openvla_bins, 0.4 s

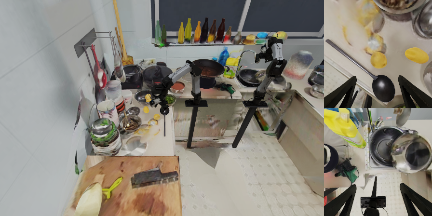R 939 -442 1537, 3 36 93, 100 2 -3, 92. L -25 7 1356, -25 84 48, -63 -51 58, 90. Camera 1019, -1 -74 -67

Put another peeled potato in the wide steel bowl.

128 128 128 128 128 128 255 128 129 129 127 128 127 253
